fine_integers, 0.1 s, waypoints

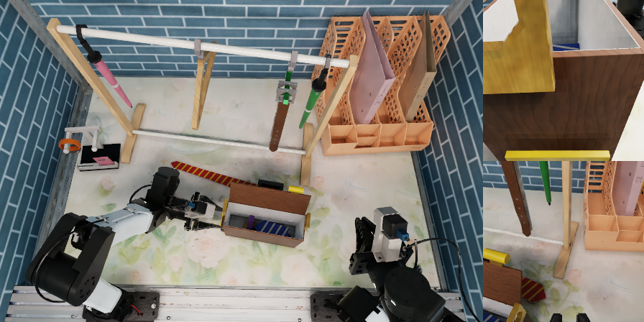R 174 -260 311, 90 13 -41, 14 -99 -1, 10. L 228 43 82, -16 -95 -27, -98 18 -4, 43. Camera 53 -17 922, 38 0 -92, 1 -100 0
17390,-25998,31089,-25677,-1702,-16564,966,22767,4331,8198,12427,-15294,9835,4343

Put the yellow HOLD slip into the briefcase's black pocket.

17398,-26006,31108,-25731,-1680,-16466,909,23129,4379,7603,12776,-15102,9516,4024
